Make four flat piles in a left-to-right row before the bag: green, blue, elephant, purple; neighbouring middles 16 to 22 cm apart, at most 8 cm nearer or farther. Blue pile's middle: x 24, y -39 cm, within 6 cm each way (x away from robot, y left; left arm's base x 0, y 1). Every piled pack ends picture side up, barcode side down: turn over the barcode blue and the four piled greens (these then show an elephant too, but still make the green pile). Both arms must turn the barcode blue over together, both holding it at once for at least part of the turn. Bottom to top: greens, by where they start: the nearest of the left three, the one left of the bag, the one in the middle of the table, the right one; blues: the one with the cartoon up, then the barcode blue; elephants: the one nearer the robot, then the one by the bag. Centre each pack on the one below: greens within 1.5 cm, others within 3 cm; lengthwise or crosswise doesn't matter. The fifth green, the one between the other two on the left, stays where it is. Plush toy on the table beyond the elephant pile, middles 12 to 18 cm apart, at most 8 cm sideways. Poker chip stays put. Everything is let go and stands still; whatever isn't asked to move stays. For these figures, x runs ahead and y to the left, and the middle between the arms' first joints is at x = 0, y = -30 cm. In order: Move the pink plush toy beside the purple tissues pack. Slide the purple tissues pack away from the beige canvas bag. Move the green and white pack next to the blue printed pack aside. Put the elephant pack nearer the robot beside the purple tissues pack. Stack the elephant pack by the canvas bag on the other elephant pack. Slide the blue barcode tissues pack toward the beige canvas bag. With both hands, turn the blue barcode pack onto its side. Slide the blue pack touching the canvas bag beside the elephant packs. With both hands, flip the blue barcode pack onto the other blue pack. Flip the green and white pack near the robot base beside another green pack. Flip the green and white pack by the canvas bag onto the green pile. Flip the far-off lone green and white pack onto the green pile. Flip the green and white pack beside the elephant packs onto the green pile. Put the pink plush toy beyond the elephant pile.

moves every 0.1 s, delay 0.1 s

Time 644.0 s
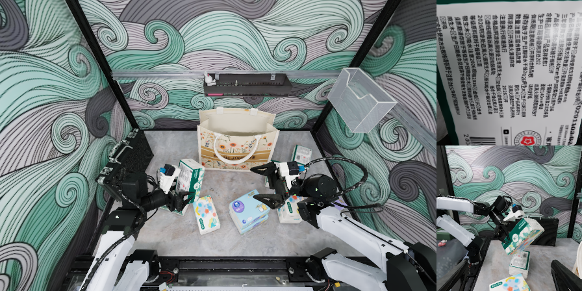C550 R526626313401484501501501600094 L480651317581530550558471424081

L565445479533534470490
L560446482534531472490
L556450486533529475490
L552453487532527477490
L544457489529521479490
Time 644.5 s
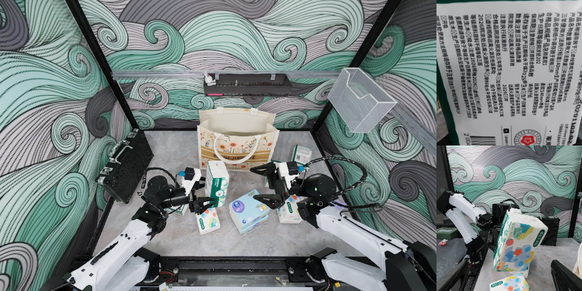C550 R526626313401484501501501600094 L504645314598501518517477404081

L536457490527514482490
L521451490525507484490
L513455492520502487490
L505468496513499491490
L501480498508498493490
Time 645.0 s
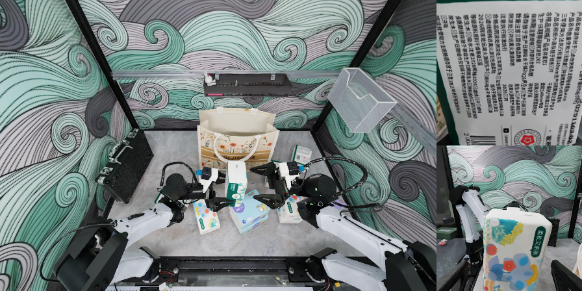C550 R526626313401484501501500600094 L516638311599488500499493400081

L498484501506497495490
L497485502506497495490
L497484501506497495490
L497484501506497495490
L497485501506497495490
L497485501506497495490
L497485501505497495490
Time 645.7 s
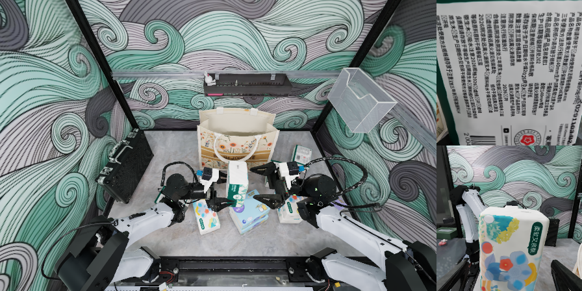C550 R526626313401484501501500600094 L517638311599487500499494400081

L497485501505497495490
L497485501505497495490
L497486501505497495490
L497486501505497496490
L497486501505497496490
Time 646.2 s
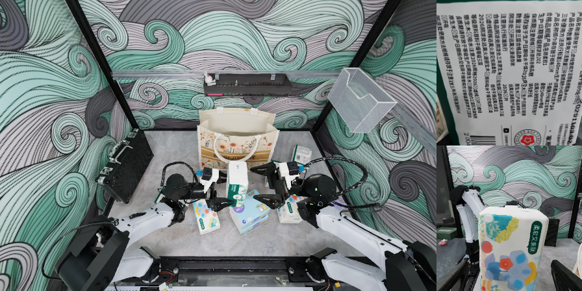C550 R526626313401484501501500600094 L517638311599487500499495400081

L497486501505497496490
L497486501505497496490
L497486501505497496490
L497486501505497496490
L497486501505497496490
L497486501505497496490
L497487500504497496490
L497489500504498497490
L498492500503499498490
